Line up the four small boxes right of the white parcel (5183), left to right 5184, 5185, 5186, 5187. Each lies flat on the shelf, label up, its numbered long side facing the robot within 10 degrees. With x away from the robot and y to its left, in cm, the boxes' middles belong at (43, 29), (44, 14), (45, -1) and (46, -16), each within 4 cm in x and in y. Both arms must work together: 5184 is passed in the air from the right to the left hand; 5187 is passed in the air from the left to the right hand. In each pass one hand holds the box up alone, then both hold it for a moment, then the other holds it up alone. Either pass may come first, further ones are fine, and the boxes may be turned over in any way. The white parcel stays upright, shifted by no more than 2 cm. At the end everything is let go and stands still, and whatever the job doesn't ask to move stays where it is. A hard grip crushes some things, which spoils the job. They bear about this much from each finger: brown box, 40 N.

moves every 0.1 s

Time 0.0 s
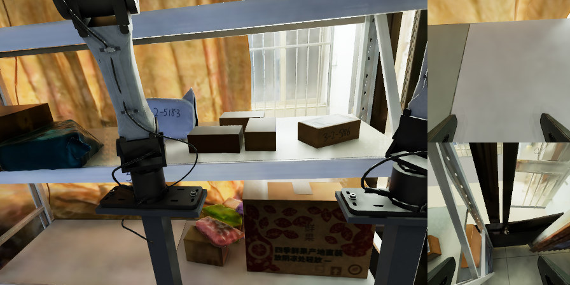C520 R655496399515553583598502481092 L461467434511554583599502485092

L507499495499500498500
L515497489498500496500
L529494478497504494500
L538487470497506492500
L547480458498510490500
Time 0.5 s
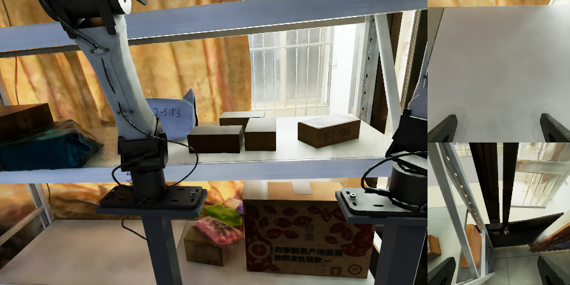C520 R655496399515553583598502481092 L470470428520561577597496478092

L552478451497512488500
L553481446495514487500
L551484445493515486500
L546491444489515486500
L542495443487515487500
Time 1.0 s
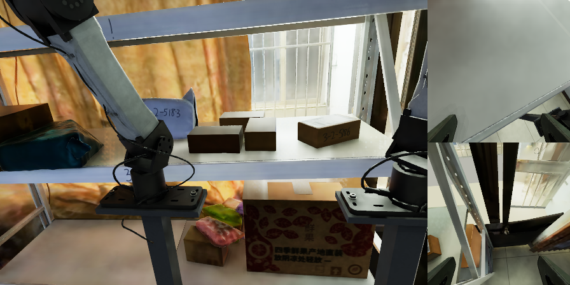C520 R655496399515553583598502481092 L496467405550565558584480450092

L535506441484516489500
L529516439483516491500
L519537443481514495500
L514550449482512498500
L507560458483508499500
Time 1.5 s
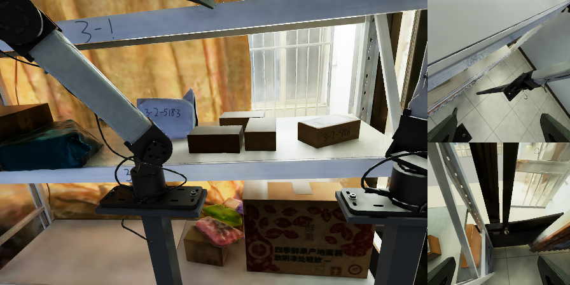C520 R655496399515553583598502481092 L509481377569570522563459434092

L505567465484506501500
L501570471485504500500
L500571474486504499500
L499572481486502498500
L499573486486500497500
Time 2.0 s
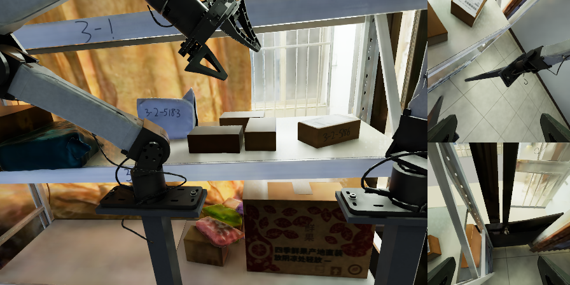C520 R655496399515553583598502481092 L511512367569572506559448438092

L501570502487494496500
L502567518487487494500
L501557535488482492500
L499550542489480491500
L495541548492479489500
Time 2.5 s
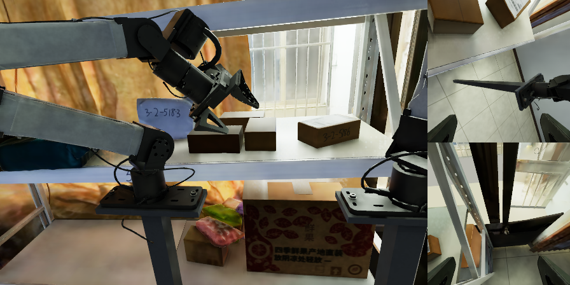C520 R655496399515553583598502481092 L511539383573567517568435465092

L491537550493479488500
L484532549494480489500
L481530544494482491500
L482522533497487492500
L485515526500490493500
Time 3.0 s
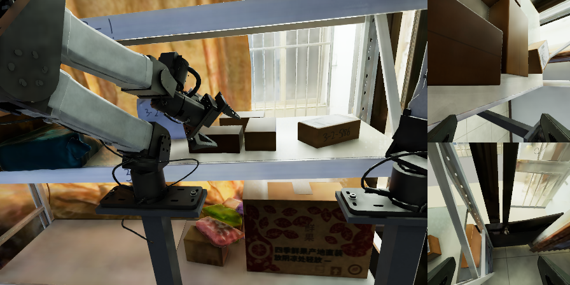C520 R655496399515553583598502481092 L503552405571559540566426492092

L492507513501496495500
L498502503
L501500498500502498500
L502499499
hold
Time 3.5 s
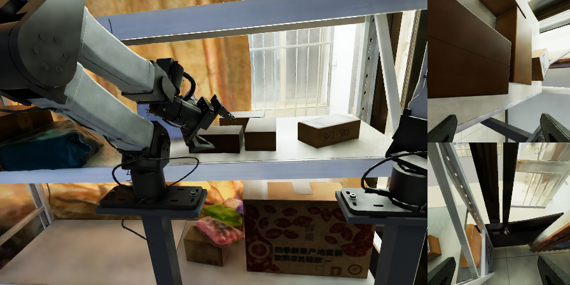C520 R655496399515553583598502481092 L501553407571557542565424494092

hold
hold
hold
hold
hold
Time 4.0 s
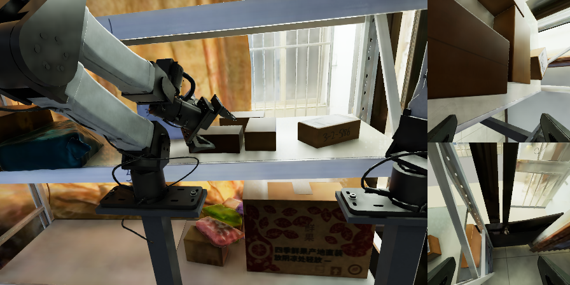C520 R655496399515553583598502481092 L502553407572556541564423493092

hold
L498501505503502503500
L497502510506503506500
L496501516508503508500
L496498523511502508500
L493495530513501509500
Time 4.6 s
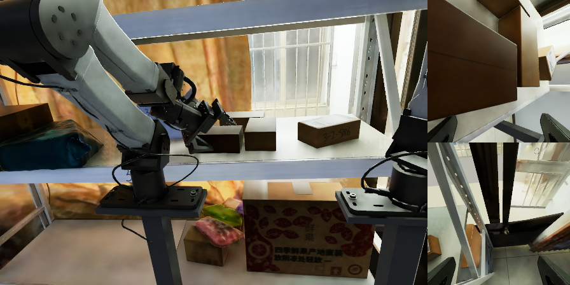C520 R655496399515553583598502481092 L501556410570558541568427488092

L492493534514500510500
L492490536514500510500
L492489537515500509500
L493488534513499508500
L494489530511499507500
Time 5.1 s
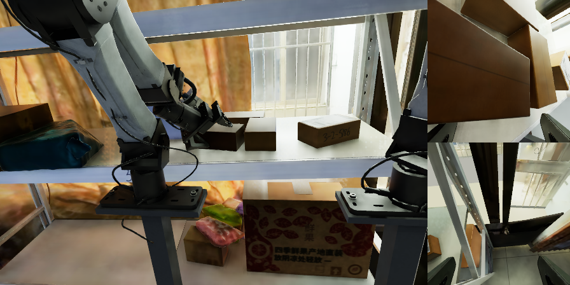C520 R655496399515553583598502481092 L498559419565561546574436480092

L496487524509499504500
L497486519508498502500
L500485512505498500500
L501485508503498499500
L502486503502498498500
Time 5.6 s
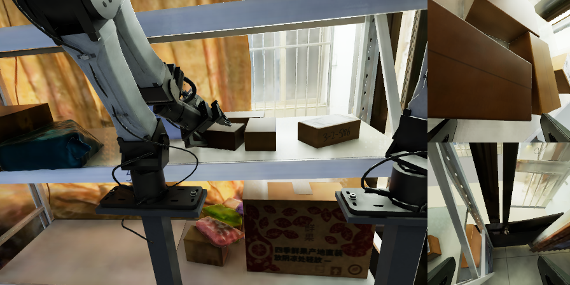C520 R655496399515553583598502481092 L497558422563560549576439478092

L503486499501498497500
L503488500
L502492501
L502495501
L502495501
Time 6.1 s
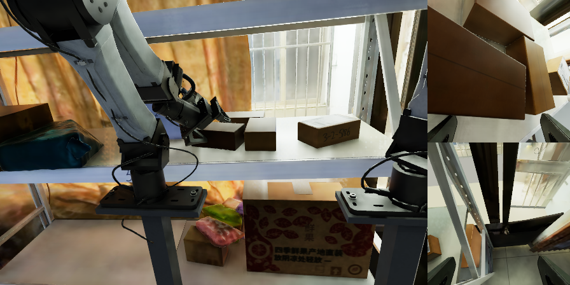C520 R655496399515553583598502481092 L497556422563559550575438478092

L502495501
L502495501
L502495501
L501495502
L500496503
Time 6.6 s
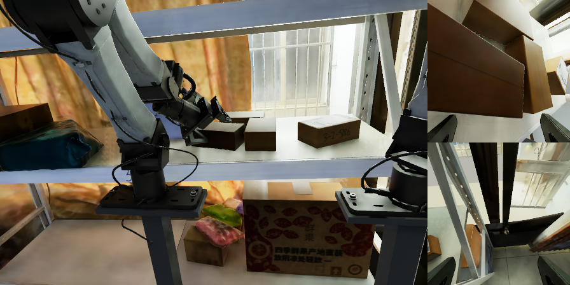C520 R655496399515553583598502481092 L498556421564559550575437479092

L500496503
L500496503
L500496503
L500497503
L500498502
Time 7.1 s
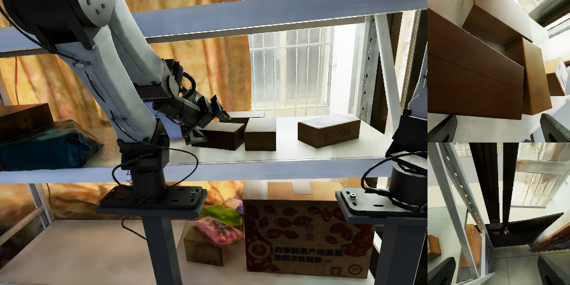C520 R655496399515553583598502481092 L498555422563558551575437479092

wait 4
L494501504499496501500
L487502507498491501500
L480502512499486501500
L475501516499483500500
L477501520499484500500
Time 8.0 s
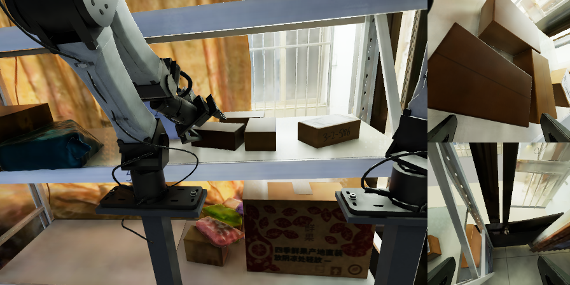C520 R655496399515553583598502481092 L493555426557559557577438488092

L482502521499487499500
L490503522499491500500
L495502523499494500500
L498501522500496500500
L500500520
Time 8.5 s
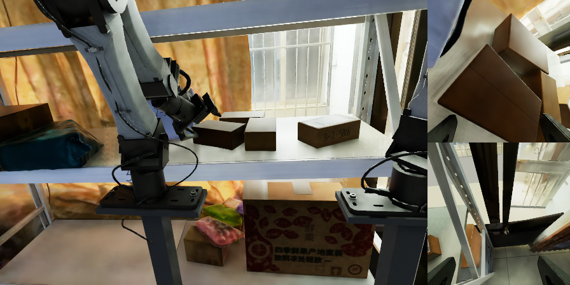C520 R655496399515553583598502481092 L490555435551559562578438495092

L500501515
L500501512
L500501507
L499501504
L499501502
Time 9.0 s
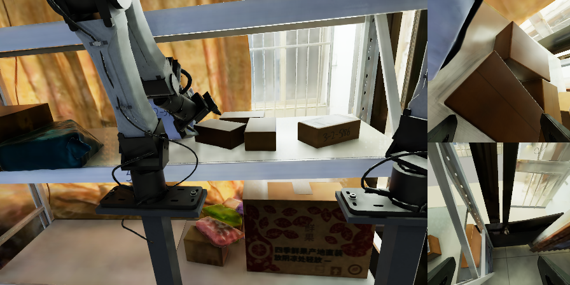C520 R655496399515553583598502481092 L490555438551559563578438495092

L499501502
L499501502
L499501502
hold
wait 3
R500495495504506503500 L500499494
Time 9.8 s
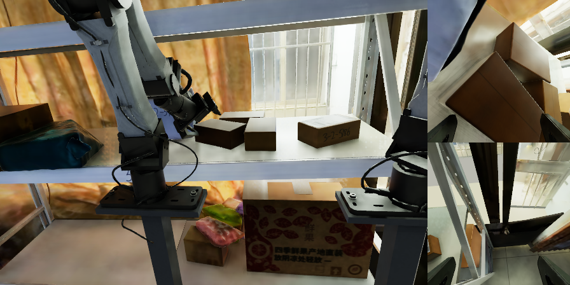C520 R655496399515553583598502481092 L490555438551559563578438496092

R499489489507512505500 L500498487501501500500
R498478478512519504500 L499497483
R496465469516524500500 L497500479499501499500
R494457461521528497500 L489509482494498500500
R493456458523530496500 L483511488492496499500
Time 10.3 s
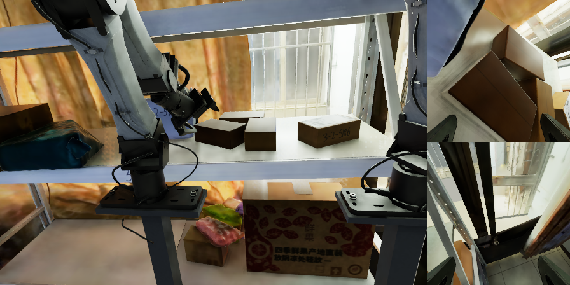C520 R657488388541537583590500456092 L488552436549559564578437497092

R488458457526531496500 L486511491494496499500
R486460457528531495500 L494506493497499499500
R480462457530531493500 L500505492
R478462456532530492500 L500505492
R473464457535528489500 L501504492
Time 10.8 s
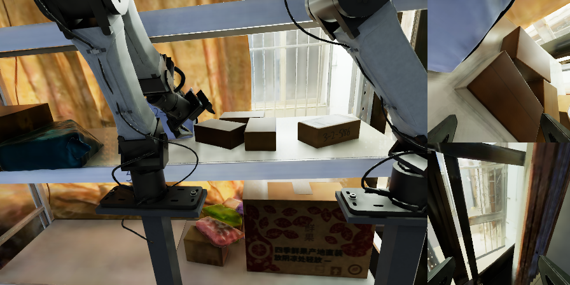C520 R649469374573495569569501427092 L486553436548560564578437501092

R472464456536527486500 L501505492
R465468463536522483500 L500504492
R459469469535518480500 L500505493
R451473484532509479500 L500505494
R449478494528503480500 L500505495
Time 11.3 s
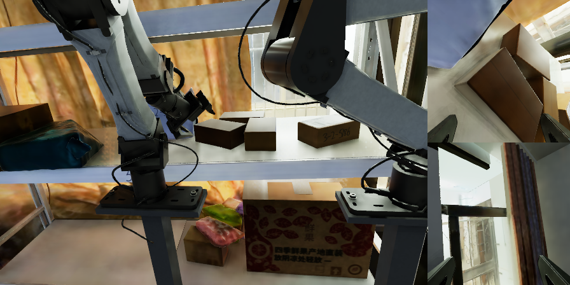C520 R631456367573450546558510419092 L486553434548560563577436501092

R453483503522498484500 L500503497
R460488508515498487500 L500502499
R468493513508498492500
R472498518503499495500
R471500518499498497500
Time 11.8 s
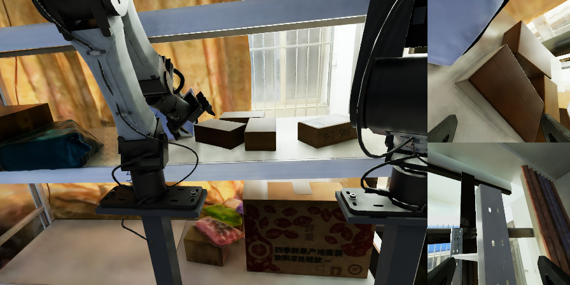C520 R609450378551428548576512437092 L486554434549561563577436502092

R471502520495498499500
R470505520492497500500
R469506520490496500500
R468508518487495501500
R467509518485494501500
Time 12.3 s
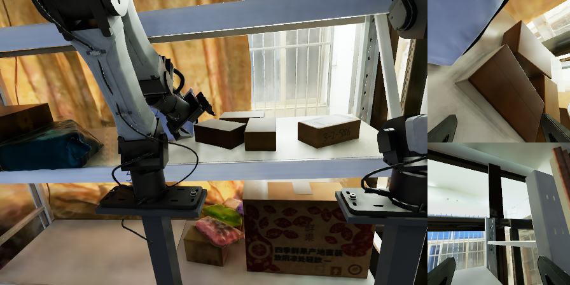C520 R590454391537435566589503454092 L486554434549561563577437501092

R465509513483492501500
R465507508483491502500
R465506502483490502500
R466506498482490503500
R466511495480489503500
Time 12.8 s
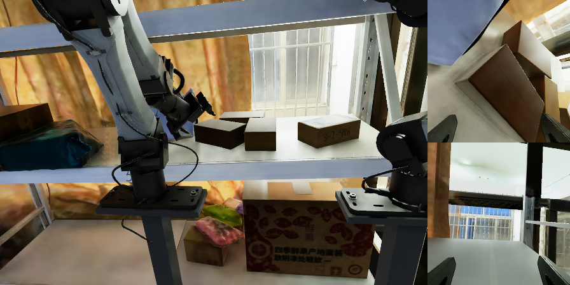C520 R567461396514455588598492481092 L486554434549561563577437501092

R466515493478488503500
R461521489477487503500
R457523486477486504500
R453530481478487503500
R451534478479488505500
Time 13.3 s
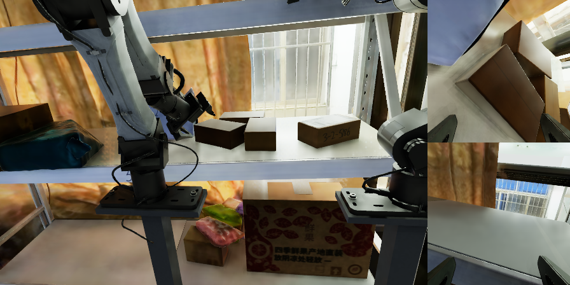C520 R542474389483484597598483514092 L486554434549561563577437502092

R454543481482492506500
R458547485485497509500
R467554497486503511500
R471564506487507509500
R479569517486511509500
